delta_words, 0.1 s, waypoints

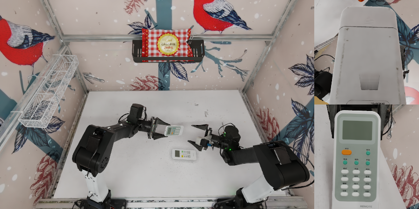R 176 745 432, -91 11 40, 21 -71 67, 79. L 51 735 446, 97 23 -7, 21 -69 69, 55. Camera 885, 0 77 64, 100 0 0

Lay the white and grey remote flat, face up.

R tipaway 0 open 1 L right 1 up 1 away 1 tipaway 0 close 13
